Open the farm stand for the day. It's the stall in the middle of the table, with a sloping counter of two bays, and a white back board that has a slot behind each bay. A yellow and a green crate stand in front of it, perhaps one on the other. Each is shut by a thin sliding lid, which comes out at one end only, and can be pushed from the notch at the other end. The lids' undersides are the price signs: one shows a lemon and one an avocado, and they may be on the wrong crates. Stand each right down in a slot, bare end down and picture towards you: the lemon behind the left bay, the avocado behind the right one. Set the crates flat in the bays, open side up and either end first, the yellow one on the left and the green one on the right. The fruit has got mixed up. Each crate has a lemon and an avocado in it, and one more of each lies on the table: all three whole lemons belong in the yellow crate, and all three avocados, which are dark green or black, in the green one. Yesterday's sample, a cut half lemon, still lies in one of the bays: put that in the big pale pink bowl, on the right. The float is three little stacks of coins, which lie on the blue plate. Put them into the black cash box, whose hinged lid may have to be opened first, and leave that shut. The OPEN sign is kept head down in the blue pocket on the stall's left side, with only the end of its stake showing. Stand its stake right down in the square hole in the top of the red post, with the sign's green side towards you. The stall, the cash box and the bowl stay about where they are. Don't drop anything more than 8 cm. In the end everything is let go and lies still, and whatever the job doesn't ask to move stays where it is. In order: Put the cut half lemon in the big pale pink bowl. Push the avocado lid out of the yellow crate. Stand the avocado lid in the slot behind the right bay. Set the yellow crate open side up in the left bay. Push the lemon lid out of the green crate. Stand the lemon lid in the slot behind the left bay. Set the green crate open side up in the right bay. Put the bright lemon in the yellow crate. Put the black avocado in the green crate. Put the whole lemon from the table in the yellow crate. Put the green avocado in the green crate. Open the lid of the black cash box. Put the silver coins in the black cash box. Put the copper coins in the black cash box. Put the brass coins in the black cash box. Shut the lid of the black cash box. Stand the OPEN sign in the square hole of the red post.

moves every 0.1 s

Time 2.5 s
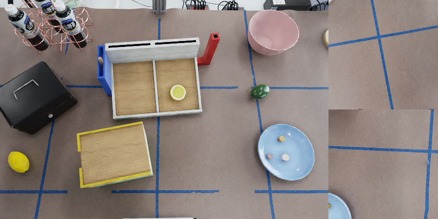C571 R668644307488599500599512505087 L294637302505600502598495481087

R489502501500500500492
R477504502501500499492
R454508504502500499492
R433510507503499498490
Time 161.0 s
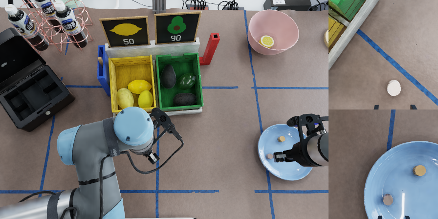C571 R598679268500600500600500503034 L484683276499600500566501425046

R497508507500573500500 L515536510
R498510507500581500500 L511534507
R497511508500586500500 L508532505
R497515507500582500500 L505524503
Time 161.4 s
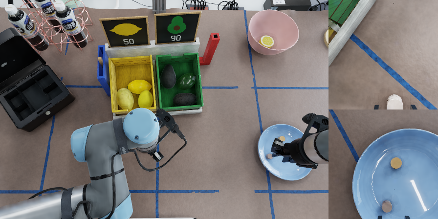C571 R597681270500600500582500443035 L487692278499600500566501425046

R497519507500577500500 L503517502
R497525506499564500500 L502511501500500499460
R497529505499551500500 L501506500500500499460
R498530503499533500500 L501503500500500499460
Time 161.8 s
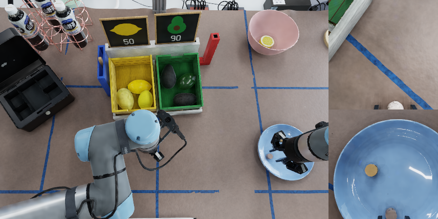C571 R597685271500600500542500409035 L487695278499600500566500425046

R498529502500520500500
R498523501500511500500 L500501500500500500463
R498518501500505500500 L499501500500500500478
R498511501500503500465 L499501500500500500478
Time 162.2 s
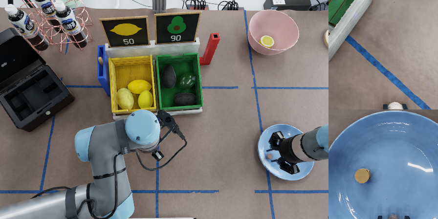C571 R597692272500600500526500404035 L488695278500600500566500425023

R499507500500501500465 L499501499500500500478
R499504500500500500465
R499502500
R499502500500500500474
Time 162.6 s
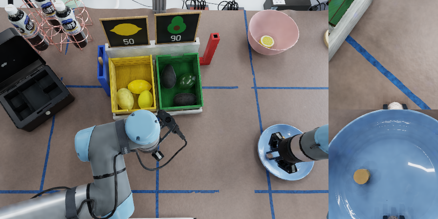C571 R597693272500600500526500403020 L488695278500600500566500425023

R499501500500500500480
R499501500500500500480
R499501500500500500480
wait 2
R499497500 L499496500
R499492500 L499491500
R496480500 L494481502
R493469501 L490471504
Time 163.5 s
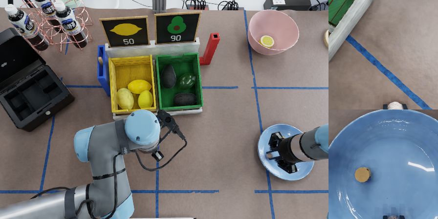C571 R596691272499600500526500403020 L487693278500600500566500425023

R483455502 L475463512501501501490
R472445503 L461458519502500502490
R453438504 L440458528503500503490
R436435505 L423460535503500503490
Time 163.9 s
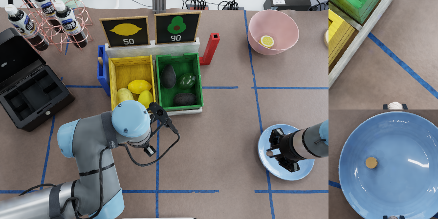C571 R591681272500600500526500403020 L481685281499600501566502425023

R420440505 L409465541503500503490
R408445506 L400470544503500503490
R399456506 L395475547503500503490
R392464505 L392479548503500502490
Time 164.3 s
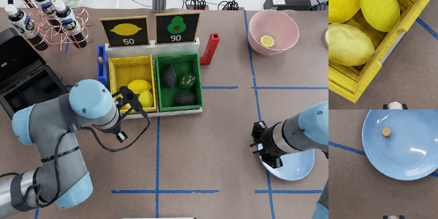C571 R569666274500600500526500403020 L456677293496600504566506425023

R388474505 L391482548503500502490
R385481506 L391485548503500502490
R383491506 L390487548
R382497506 L390489549
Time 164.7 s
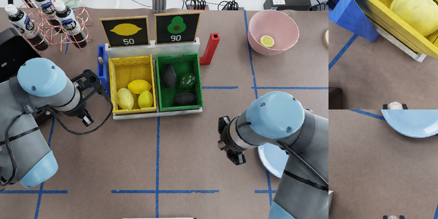C571 R541662276499600500526500403020 L430674304494600506566509425023

R382506506 L389491549502500501490
R382513505 L389492549
R386524505 L390495548502500502490
R389533505 L392497547
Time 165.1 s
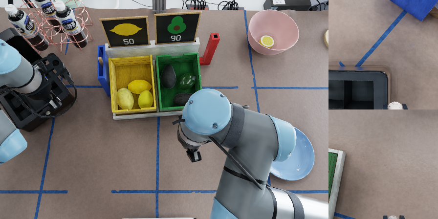C571 R514665278500600500526500403020 L404672316493599508566510425023

R401544504 L403502542
R413552503 L414508537
R434557502 L434517528
R451559501 L452524521
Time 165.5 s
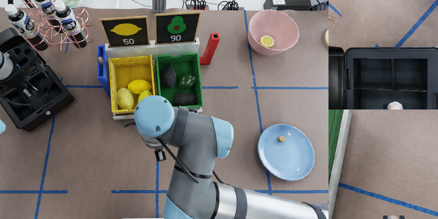C571 R492676279500600500526500403020 L383674325492599508565512425023

R469555500 L469530514
R482549499 L480533509
R490540499 L488531506
R495531499 L493529504
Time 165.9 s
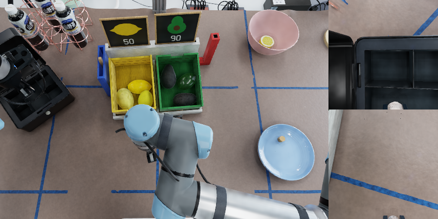C571 R487689279500600500526500403020 L377681328492599508565512425023

R497522499 L497523503
R498516499 L499517502
R499509499500500500514 L500510501501500500514
R499505499500500500512 L500505501501500500509
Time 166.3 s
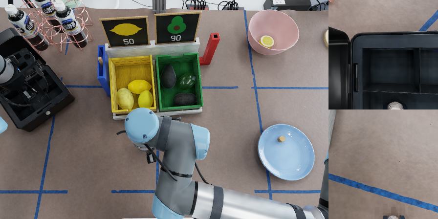C571 R486693279500600500526500403020 L376686329492599509565512425023

R499502499500500500512 L500502501501500500509
R499501499500500500512 L500501500501500500509
R499501499500500500511 L500501500500500500508
hold
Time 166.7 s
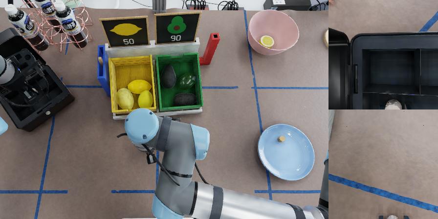C571 R486693279500600500526500403032 L377686329492599509566512425032

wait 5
R500493500 L500493499
R500488501 L501488499
R507479501500498500500 L505477497
R514471502500496500500 L508468495
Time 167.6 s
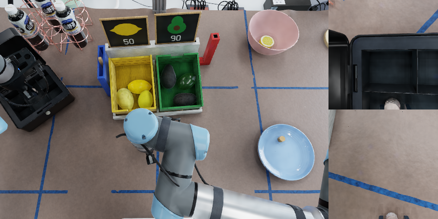C571 R486691278500600500526500403032 L377684328492599509565512425031

R536470503500492500516 L522465487500500500517
R557473504500487500516 L536464481499500499517
R581479504500481500516 L558472470499500499517
R600485505500477500516 L576480460498500498517
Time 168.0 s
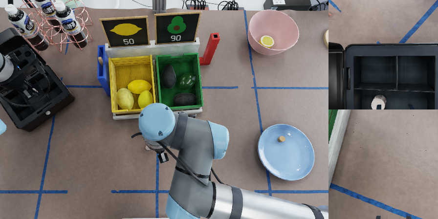C571 R495685279499600500533500406039 L383677325492599508565511425040

R614489505500473500509 L592488453498500498509
R622492505500471499500 L602493448498500498500
R626493504500470500500 L608497445498500498500
R628493504500469500500 L611499443498500498500
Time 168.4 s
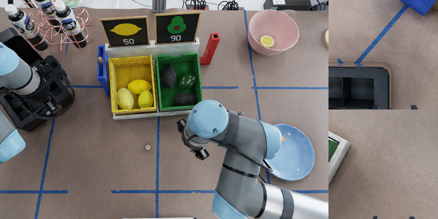C571 R525683280500600500556500417048 L409674312494600506566508425048

R629493504500469500500 L612500442498500498500
R629493504500469500500 L612501442498500498500
R629492504500469500500 L612503441498500498500
R628492503500469500500 L612504441498500497500
